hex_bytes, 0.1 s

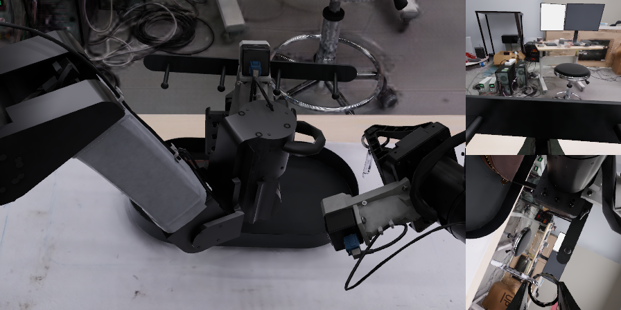R 180 522 511, -40 31 86, -42 -90 13, 30. L 43 558 636, -2 5 100, 100 -1 2, 10. Camera 699, 3 73 68, 100 -4 0

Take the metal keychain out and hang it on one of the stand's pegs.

800800800800800800BB5800800800800800800FFF
